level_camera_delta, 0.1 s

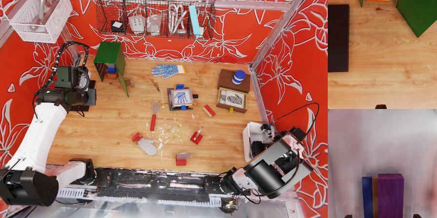R 471 825 255, 3 97 23, 99 0 -14, 55. L -299 640 431, 2 82 58, 100 0 -4, 0. Camera 857, 2 86 50, 100 -2 0

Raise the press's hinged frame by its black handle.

R502496501503500499501 L500500500500500500500
